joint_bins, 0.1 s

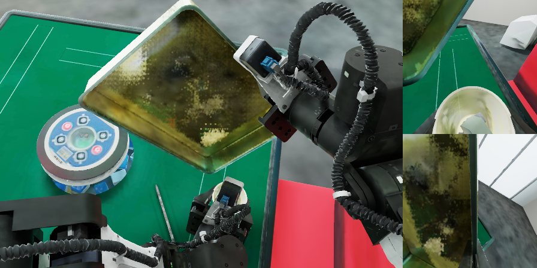R joints 26 69 65 -14 -17 -38, 334 -13 346, 69 66 -30, 70 -50 51, 3. L joints -66 95 20 44 -51 -24, 248 -8 77, 93 -18 -33, -20 -98 -2, 65. Camera -4 -3 720, 51 11 -85, 22 -98 1

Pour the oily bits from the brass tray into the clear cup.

128 139 141 118 131 138 0 127 130 127 130 127 127 137
